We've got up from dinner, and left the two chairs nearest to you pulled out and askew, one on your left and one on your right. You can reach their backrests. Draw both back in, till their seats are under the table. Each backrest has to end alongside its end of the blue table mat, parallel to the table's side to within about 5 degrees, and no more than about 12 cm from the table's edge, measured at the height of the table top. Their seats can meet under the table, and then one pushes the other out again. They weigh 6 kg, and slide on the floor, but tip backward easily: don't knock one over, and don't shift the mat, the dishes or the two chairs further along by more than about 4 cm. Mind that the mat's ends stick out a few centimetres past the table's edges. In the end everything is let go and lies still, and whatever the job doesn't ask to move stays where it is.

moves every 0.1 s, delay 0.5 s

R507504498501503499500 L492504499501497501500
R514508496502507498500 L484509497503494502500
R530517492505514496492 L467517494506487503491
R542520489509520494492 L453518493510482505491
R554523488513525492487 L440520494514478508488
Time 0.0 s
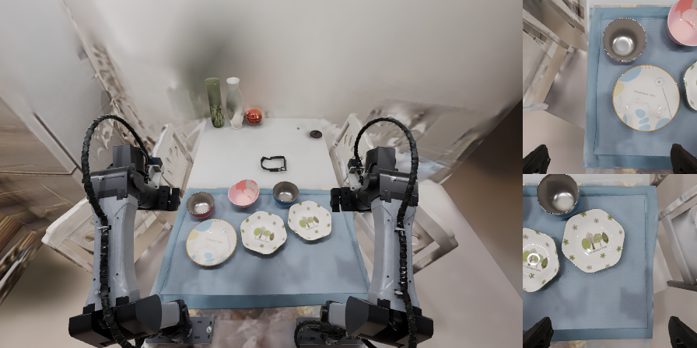C547 R566644345500587549600501498093 L429646349499587550600498505093

R560523490515527490491 L434522498516477510492
R565524494516529489488 L429523500517477512488
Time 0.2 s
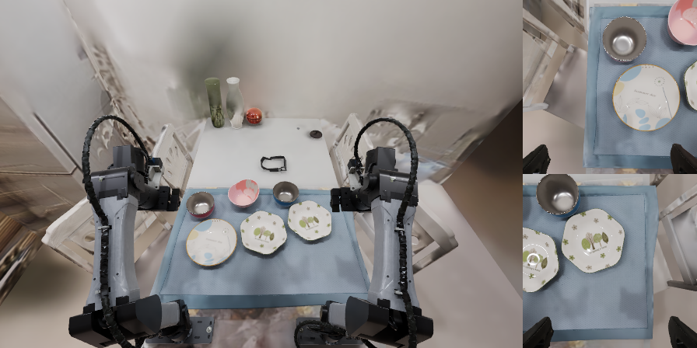C547 R566645345500587548600502497093 L428647348499587549600498506093

R568524496517529488492 L426521503518477513492
R569523498517528487488 L424519505518477514489
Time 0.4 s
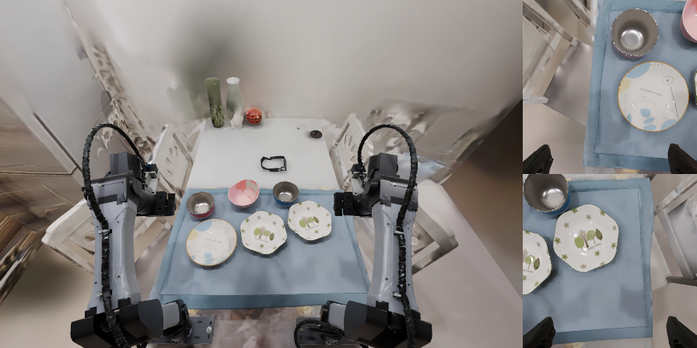C547 R570650343504588548600501491088 L423652346495587549599498513087

R571520498517528486492 L423517505519477515492
R571517499518528485488 L422515505519477515488
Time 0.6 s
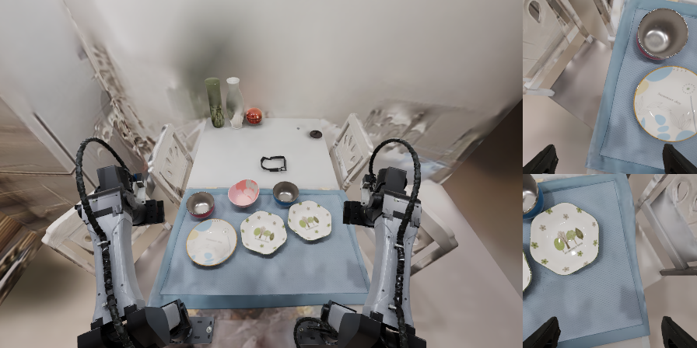C547 R578656339513586550597498477080 L413658343486585550596500527080

R572516498518528485492 L420516505518477515492
R573517498517527485488 L418516506517477515488
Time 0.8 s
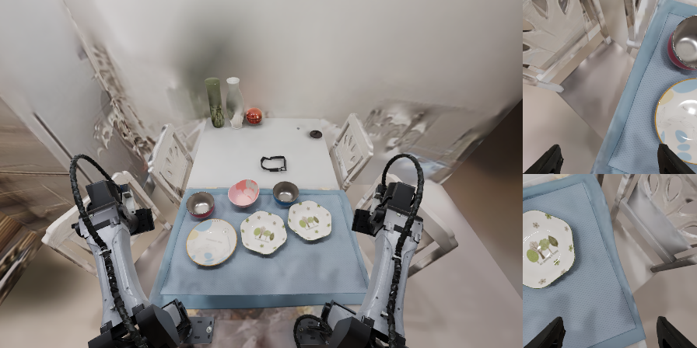C547 R588662336524583551592496462073 L403665340476583551591501541072

R575518498516527486492 L417516505517477515492
R575518498516526486492 L417514504517478515493
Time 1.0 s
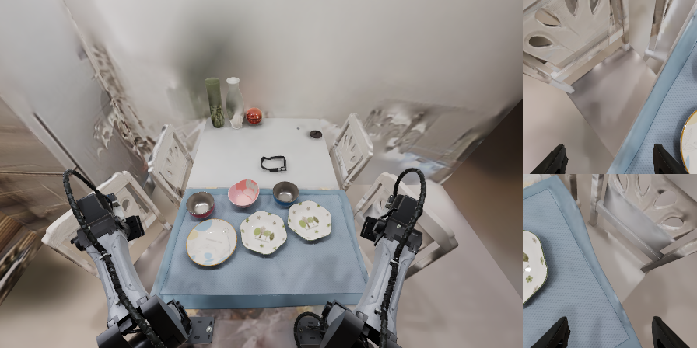C547 R598670334535579550585495448065 L392672339466579551585503553065

R575516498516526485500 L417512503517478516500
R571513499515523485500 L421509503515480516500
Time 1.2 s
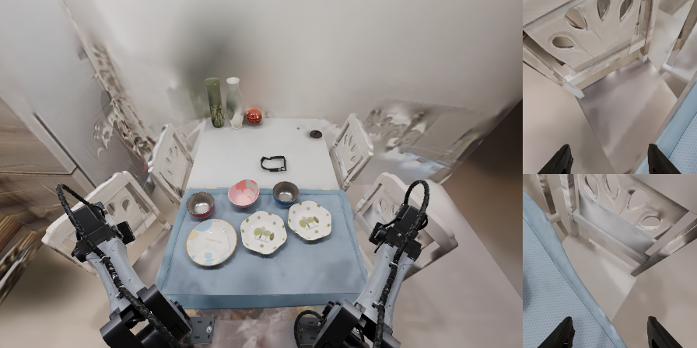C547 R607675332546575548577494436058 L381677337456574550577503563057

R567509499514521485500 L426507503514481515500
R556503499512517486500 L438500503512485514500
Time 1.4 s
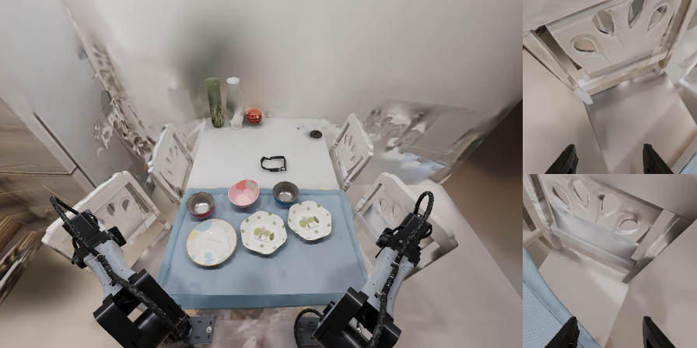C547 R617682331555570544567494426051 L369684337448571548569503572050

R546498499510514488500 L446492504511488513500
R534491501509509489500 L458482505510492513500
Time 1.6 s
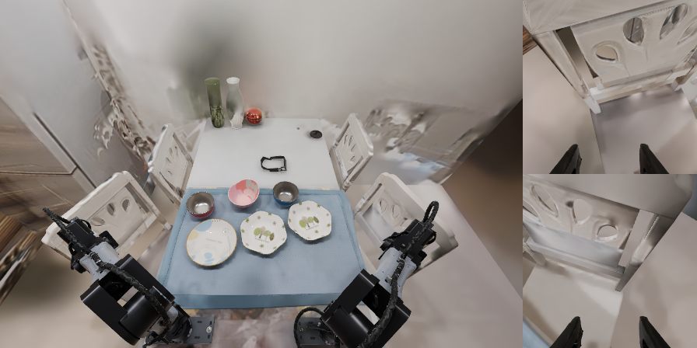C547 R627688329563567539557495418046 L357691336440567544560501580046

R527487502507507491500 L467480505508495511500
R520484503506505492500 L478482504506497509500
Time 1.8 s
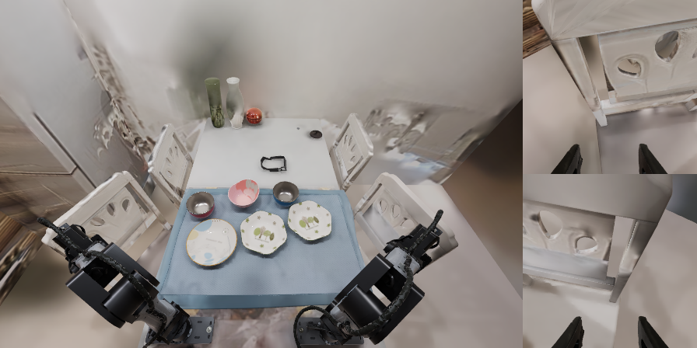C547 R637694329569563535547497412045 L347697335434563540552500586045

R516485503505504494500 L483485503504498507500
R512488501504503495500 L487487502503498505500
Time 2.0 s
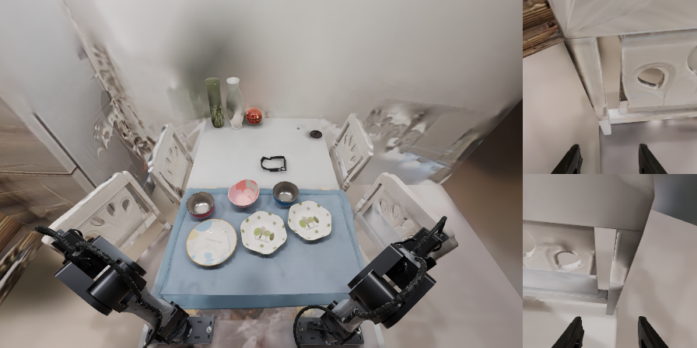C547 R644698328574560531540498408045 L339702335430561537545499589045

R510491500503503496500 L488488502503498505500
R510492500503503496500 L489489502503498504500
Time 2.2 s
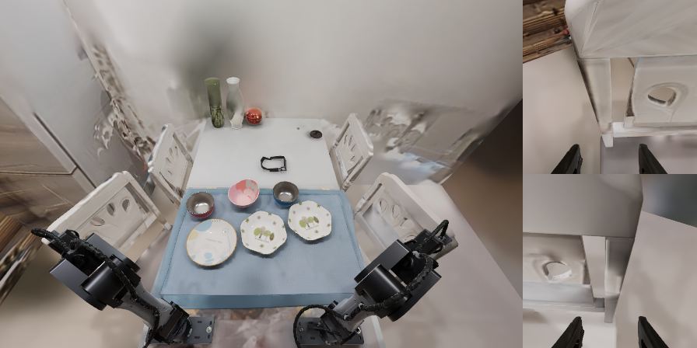C547 R647700328576558529537499407045 L334701335426557536542497591045

R509493500502502497500 L489490502502499504500
R508493500502502497500 L491491501502499503500
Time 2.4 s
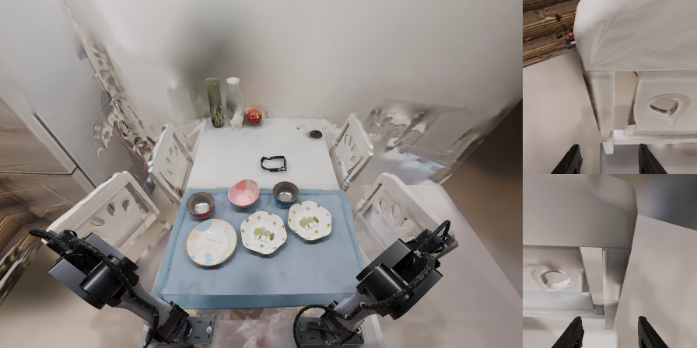C547 R649699329578555530536500407045 L332700335425555536541497591045

R505494500 L494493500501499503500
R503496501 L498497500
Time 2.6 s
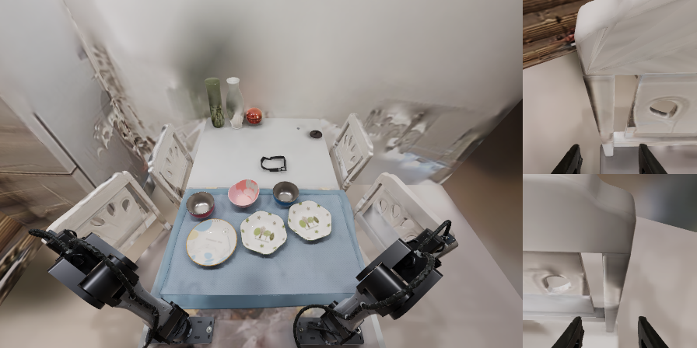C547 R650698329578554530535500406045 L332700335424554536541497591045

hold
hold
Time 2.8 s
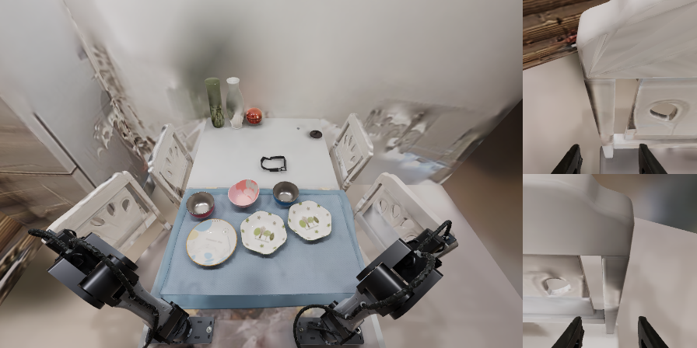C547 R650698329579553530535501406045 L331699336423553536541496591045

L501502500
L501502500
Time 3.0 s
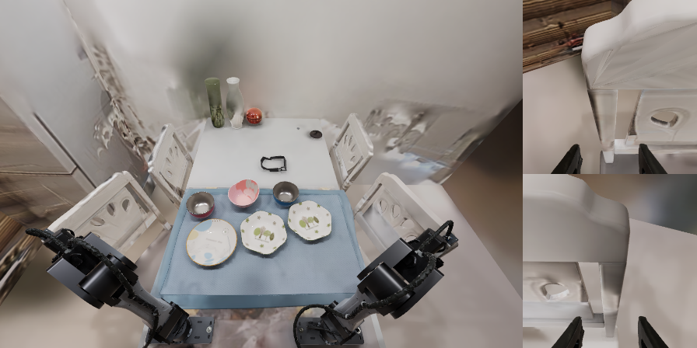C547 R652697329580552529534501406045 L330698336422551537540496591045

L501502500
L501502500
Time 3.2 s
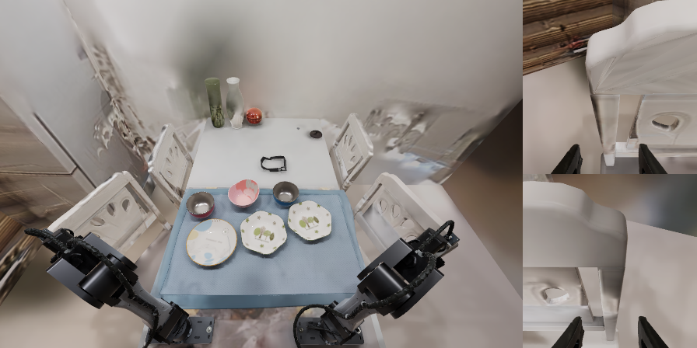C547 R652696329581551529533502406045 L329697336421550536540496592045

L501502500
hold
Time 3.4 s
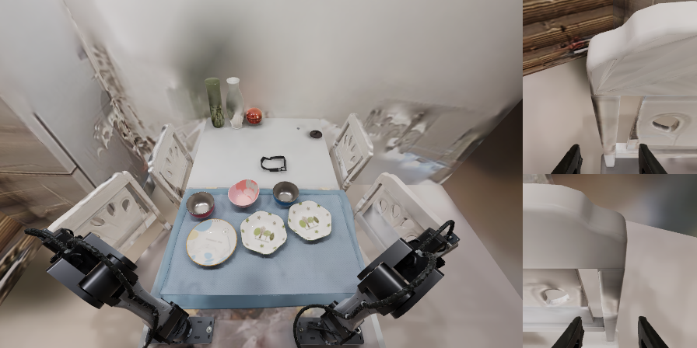C547 R652696329581551529533502406045 L329697336421550536540496592045

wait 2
R505504502500500498500 L495504503501500501500
R512507503501500496500 L489507505502500503500
R521510506502500494500 L480511508503500505500
R527509507503500492500 L473508510504500507500
R531505508503499492500 L468503512504500508500
R531502510502499492500 L467498513504501508500
R527499510502498494500 L472496512503501507500
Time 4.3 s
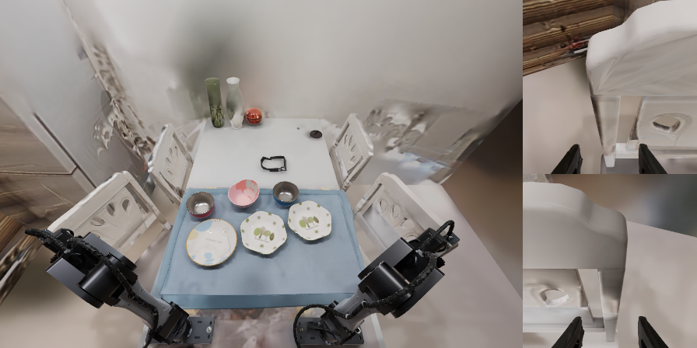C547 R653697329581551529533502406045 L328698336421550536540496592045

R500500500500500500500 L500500500500500500500
R500500500 L500500500500500500500
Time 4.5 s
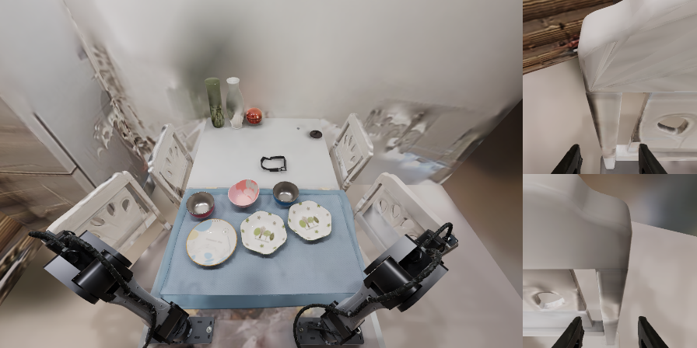C547 R655701330582550529532502405045 L326703337421550536540496592045

R496500497 L502500498
R496500497
